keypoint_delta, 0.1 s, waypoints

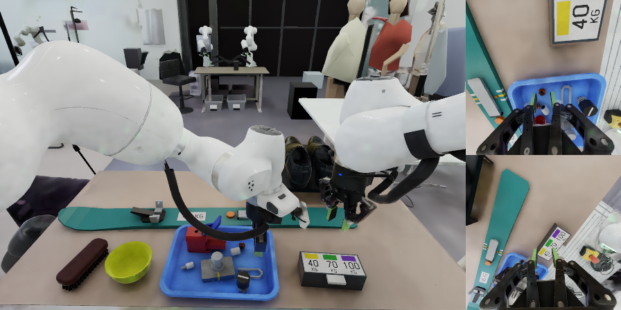R 260 438 481, 0 100 1, 52 0 -85, 32. L 70 552 502, 0 100 -1, -3 -1 -100, 32. Camera 590, 0 47 88, 100 0 0

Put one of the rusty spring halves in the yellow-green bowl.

R501499501501500494497500502 L502522502500500495500500505
